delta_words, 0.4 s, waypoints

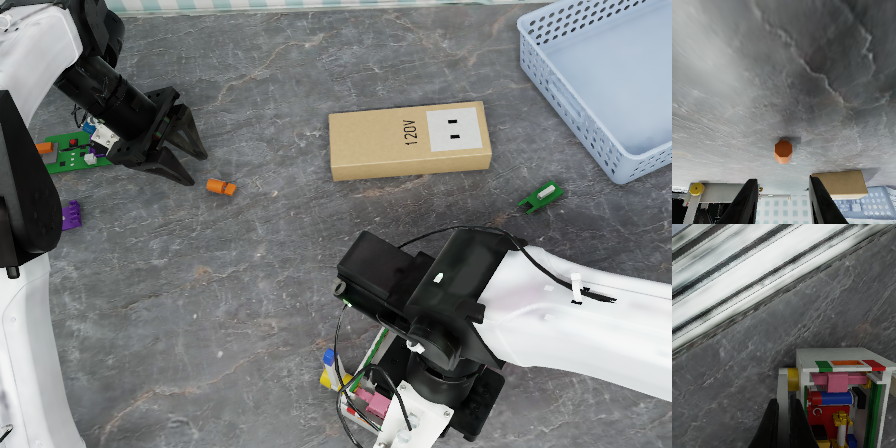R 29 645 125, -13 97 -22, -85 0 53, 8. L -247 663 451, 47 87 -15, 31 -1 95, 37. Camera 713, -8 88 47, 100 9 0

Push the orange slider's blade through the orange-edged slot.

R right 0 tipaway 0 close 8 L right 17 down 29 near 5 tipaway 0 open 1
